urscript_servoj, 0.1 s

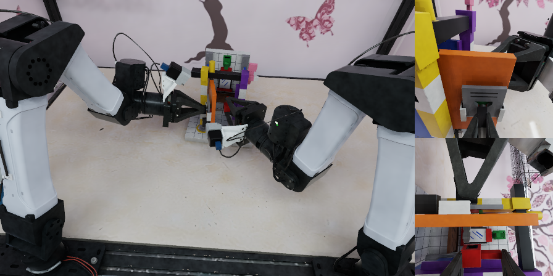R joints 38 110 26 85 2 -90, 347 -35 141, 80 60 3, -3 -1 100, 40. L joints -16 110 47 44 67 14, 350 43 128, 10 -98 -14, -99 -11 6, 10. Camera -193 5 543, 72 2 -69, 5 -100 3
servoj([0.6702, 1.9163, 0.4625, 1.4845, 0.0327, -1.5795]) # right
rq_move(146) # right
servoj([-0.2722, 1.9239, 0.8244, 0.7599, 1.1673, 0.2474]) # left
rq_move(228) # left

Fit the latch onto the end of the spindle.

servoj([0.6727, 1.9156, 0.4645, 1.4561, 0.0354, -1.5846]) # right
rq_move(255) # right
servoj([-0.2720, 1.9239, 0.8259, 0.7561, 1.1684, 0.2473]) # left
rq_move(255) # left
